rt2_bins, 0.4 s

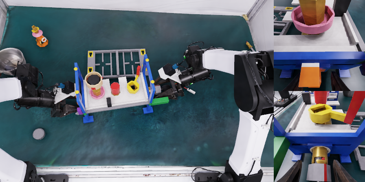R 324 -90 49, -23 89 -39, 97 21 -10, 58. L 275 192 39, 12 -83 -54, -99 -14 0, 44. Camera -14 21 724, 44 -5 -90, -2 -100 5

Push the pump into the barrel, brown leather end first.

0 128 129 129 128 128 128 92 129 129 128 129 127 128 131
